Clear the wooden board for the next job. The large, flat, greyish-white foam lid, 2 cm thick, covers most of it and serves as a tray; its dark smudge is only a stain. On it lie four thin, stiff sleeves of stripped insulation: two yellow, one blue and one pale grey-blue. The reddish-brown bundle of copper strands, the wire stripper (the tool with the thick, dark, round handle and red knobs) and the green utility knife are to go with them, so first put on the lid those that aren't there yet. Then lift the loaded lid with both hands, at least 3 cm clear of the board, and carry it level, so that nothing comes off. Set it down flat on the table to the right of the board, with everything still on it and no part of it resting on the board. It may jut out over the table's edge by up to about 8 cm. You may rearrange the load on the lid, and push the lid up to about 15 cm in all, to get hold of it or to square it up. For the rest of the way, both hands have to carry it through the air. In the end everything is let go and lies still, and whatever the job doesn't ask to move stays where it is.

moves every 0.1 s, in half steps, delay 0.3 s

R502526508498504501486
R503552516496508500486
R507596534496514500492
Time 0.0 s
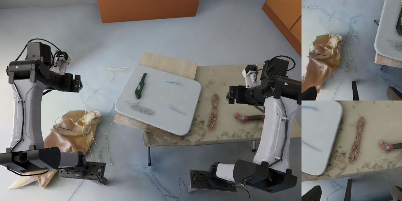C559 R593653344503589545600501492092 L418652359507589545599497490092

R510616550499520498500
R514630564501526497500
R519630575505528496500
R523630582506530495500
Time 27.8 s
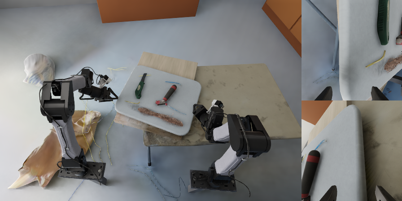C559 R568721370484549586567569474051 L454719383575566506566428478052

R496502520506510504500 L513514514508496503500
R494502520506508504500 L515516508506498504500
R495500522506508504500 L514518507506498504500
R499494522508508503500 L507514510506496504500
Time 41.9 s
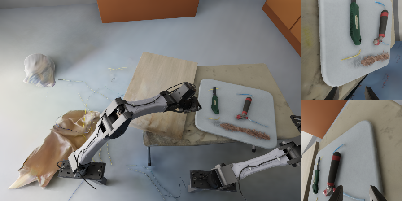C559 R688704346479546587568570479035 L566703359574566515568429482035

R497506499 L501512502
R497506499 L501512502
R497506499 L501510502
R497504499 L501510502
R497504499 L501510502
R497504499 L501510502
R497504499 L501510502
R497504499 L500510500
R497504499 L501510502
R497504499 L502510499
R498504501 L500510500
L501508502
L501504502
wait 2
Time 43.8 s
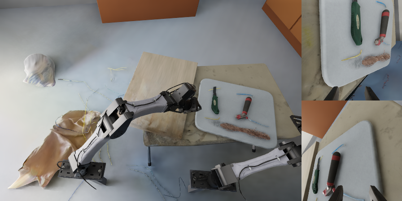C559 R687705346479546587569570480035 L566704360574566515568429482035

done
